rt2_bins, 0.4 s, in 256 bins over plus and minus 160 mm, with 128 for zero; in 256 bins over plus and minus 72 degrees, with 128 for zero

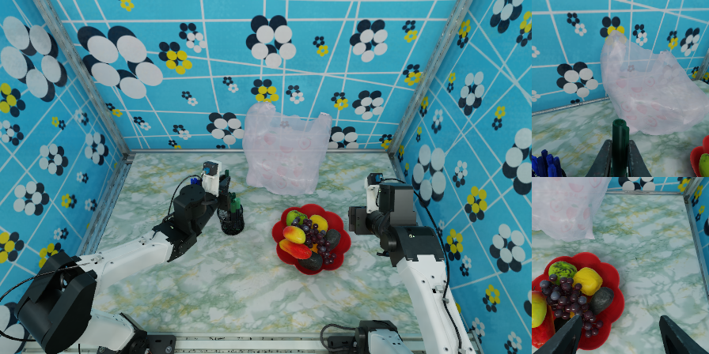R 287 -302 241, 69 1 -72, 2 -100 0, 69. L 404 82 244, 93 -33 -18, -34 -94 1, 13. Camera -112 -46 885, 63 1 -77, 1 -100 -1

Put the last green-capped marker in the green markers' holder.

0 128 128 128 128 128 128 63 128 128 127 128 128 128 255
